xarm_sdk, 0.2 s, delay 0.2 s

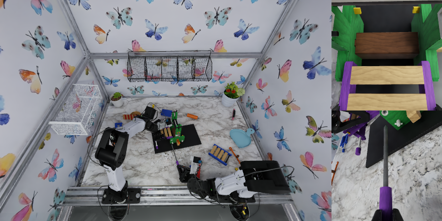R 134 -12 58, 74 55 -39, 13 -69 -71, 13. L 348 78 76, 12 -61 -79, -98 -20 0, 83. Camera -117 68 881, 63 0 -78, -1 -100 0
right.set_servo_cartesian([134.1, -12.5, 58.5, -118.6, -35.8, -35.9])
right.set_gripper_position(113)
left.set_servo_cartesian([347.7, 77.8, 75.9, 179.9, -38.2, -78.3])
left.set_gripper_position(742)

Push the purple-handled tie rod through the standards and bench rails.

right.set_servo_cartesian([133.9, -12.3, 58.4, -118.6, -35.8, -35.9])
right.set_gripper_position(0)
left.set_servo_cartesian([348.6, 80.2, 68.4, 179.7, -36.9, -77.8])
left.set_gripper_position(378)
